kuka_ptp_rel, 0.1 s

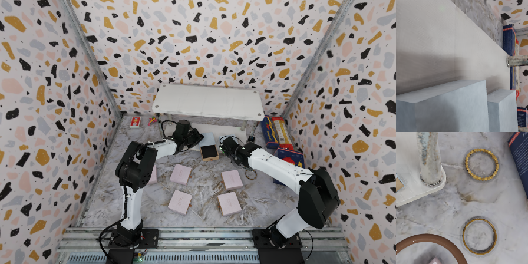R joints 37 92 68 -57 39 62, 311 -203 146, 48 -43 -76, -52 -84 15, 7. L joints -25 118 75 10 22 -57, 479 11 112, 55 -67 -50, 5 -58 82, 5. Camera -117 52 870, 64 -2 -77, -1 -100 2

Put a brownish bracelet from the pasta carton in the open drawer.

R: PTP_REL {A1 0.76, A2 1.37, A3 1.78, A4 -0.81, A5 -0.19, A6 0.11}
R: GRIP(0.0)
L: PTP_REL {A1 0.03, A2 -0.02, A3 -0.18, A4 0.32, A5 0.06, A6 -0.03}
L: GRIP(4.6)
